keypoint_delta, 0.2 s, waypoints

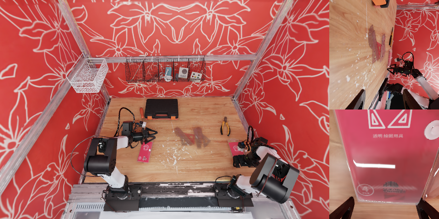R 470 877 271, -1 100 0, 100 1 1, 93. L -79 788 436, 92 30 26, 28 -95 10, 55. Camera 897, -1 77 64, 100 2 0

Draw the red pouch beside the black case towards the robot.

R500494498495500501505500499 L502485496512475501480545495
